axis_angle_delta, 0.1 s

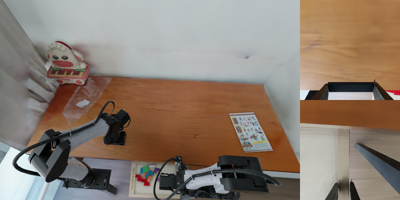R 39 -150 -34, 25 -6 -97, 4 -100 7, 14. L 185 191 54, -1 1 -100, -2 -100 -1, 59. Camera -102 -1 906, 57 3 -82, 7 -100 1

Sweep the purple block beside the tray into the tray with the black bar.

right position: -3.4 3.7 1.2; rotation: 0.83 -0.09 -0.55 4.4; gripper: 0.0
left gripper: 4.5
